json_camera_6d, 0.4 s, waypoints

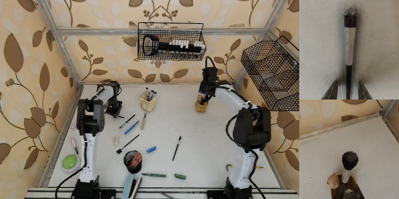R 347 -59 954, 30 -3 95, 93 25 -28, 13. L -212 100 1034, 0 65 76, 29 -73 62, 30. Camera 857, -1 -66 -75
{"right": {"position": [0.347, -0.059, 0.954], "rotation": [0.235, -0.967, -0.101, 0.925, 0.254, -0.282], "gripper": 0.013}, "left": {"position": [-0.212, 0.100, 1.034], "rotation": [-0.958, -0.214, 0.188, 0.285, -0.729, 0.622], "gripper": 0.030}}

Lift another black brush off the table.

{"right": {"position": [0.346, -0.031, 0.984], "rotation": [0.236, -0.971, -0.033, 0.932, 0.235, -0.274], "gripper": 0.000}, "left": {"position": [-0.207, 0.105, 1.039], "rotation": [-0.956, -0.221, 0.195, 0.295, -0.725, 0.622], "gripper": 0.027}}
